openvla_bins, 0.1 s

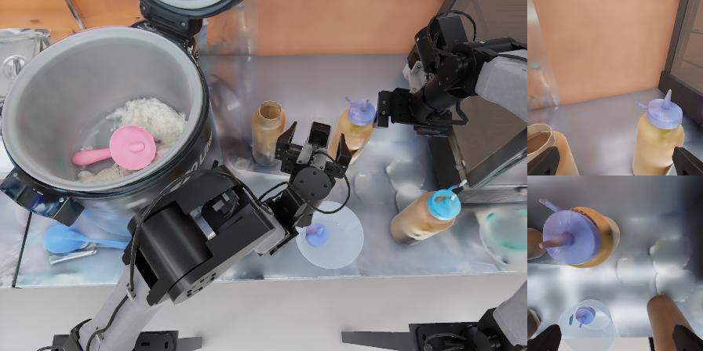R 273 -101 726, -11 22 97, 99 13 8, 91. L 107 -83 718, 27 -83 49, 96 26 -10, 92. Camera 885, 2 -40 -92

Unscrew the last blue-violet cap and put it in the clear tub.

125 123 128 127 130 132 255 132 129 133 127 128 131 254
